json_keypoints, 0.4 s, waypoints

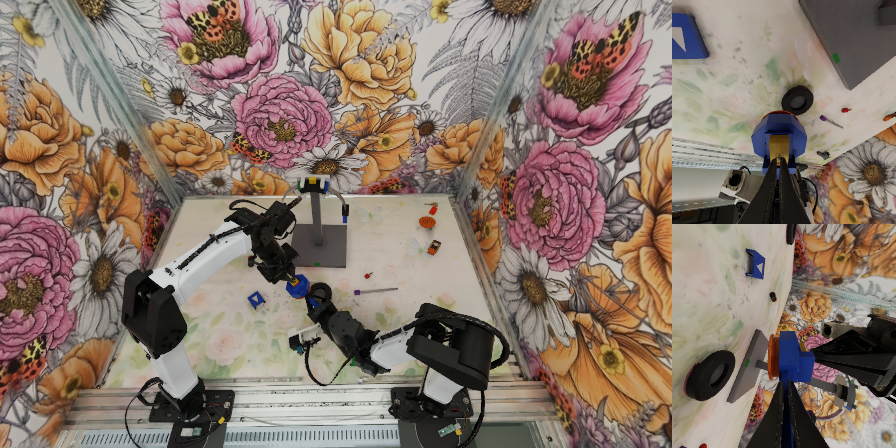R 234 9 122, 78 59 -19, 2 29 96, 7. L 279 62 158, -4 -31 -95, 64 -74 21, 6. Camera -140 -58 887, 64 -1 -77, -1 -100 0
{"right": {"points": [140.6, -62.3, 144.6, 234.1, 5.2, 108.7, 234.6, 13.0, 134.9]}, "left": {"points": [284.6, 98.7, 272.2, 287.6, 52.2, 160.9, 271.2, 71.2, 155.4]}}

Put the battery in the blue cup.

{"right": {"points": [141.2, -60.5, 150.4, 235.1, 9.3, 122.2, 235.1, 14.3, 141.6]}, "left": {"points": [284.6, 97.6, 262.6, 289.0, 51.0, 151.3, 272.5, 69.9, 145.7]}}
